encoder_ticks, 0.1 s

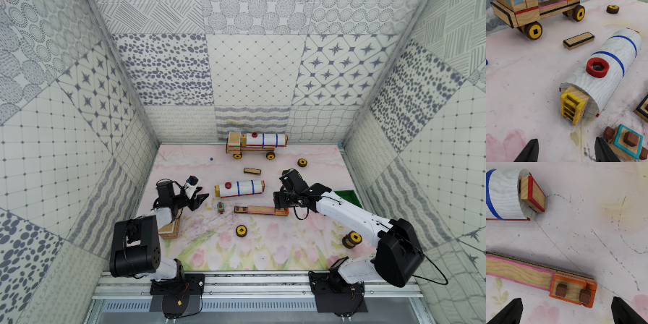R joints 34 83 59 -40 8 25, 299 -126 124, 45 14 -88, 15 -98 -8, 75. L joints 10 85 32 14 48 31, 353 239 95, 62 -65 -43, -71 -70 5, 48. Camera -112 59 894, 63 -1 -78, -1 -100 0
2438,2989,2725,1597,2142,2332,75,2163,3017,2406,2206,2593,2397,48

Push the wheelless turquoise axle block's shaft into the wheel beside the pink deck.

2435,2974,2727,1593,2133,2326,76,2087,2931,2315,2385,2376,2211,50
